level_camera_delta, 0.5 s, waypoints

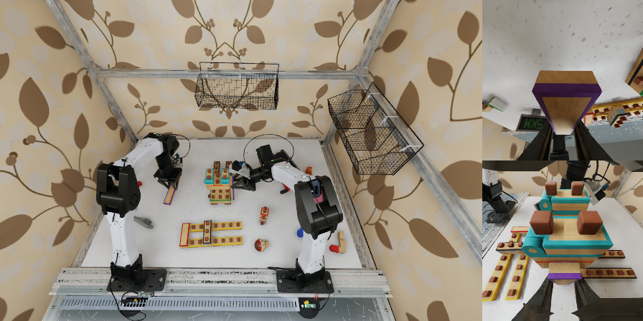R -34 725 459, -87 50 -2, -2 0 100, 31. L -309 769 468, 2 97 -23, 99 -6 -16, 31. Camera 867, 0 78 63, 100 0 0

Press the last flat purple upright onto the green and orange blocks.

R500500500500500500475 L550506493517544439476
